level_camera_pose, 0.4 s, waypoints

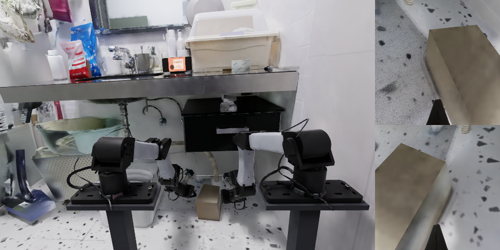R 158 665 882, -32 67 68, 95 20 25, 0. L 2 664 924, 64 66 39, 69 -28 -67, 0. Camera 760, -2 27 96, 100 6 0
R539666471468567568595520525000 L500666481564566539569472433000

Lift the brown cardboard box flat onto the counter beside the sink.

R535667472466567567594521527000 L505667479566566536567469433000
